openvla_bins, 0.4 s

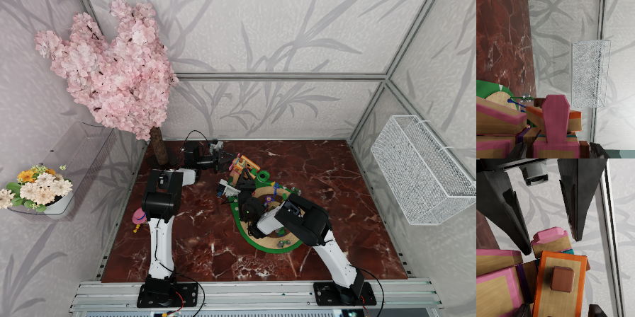R 21 62 916, -6 -86 50, 26 -50 -83, 42. L -18 7 946, 99 -7 10, 3 -63 -78, 43. Camera 882, 0 -64 -77

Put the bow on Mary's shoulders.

129 134 125 126 131 126 113 112 129 126 129 123 122 122
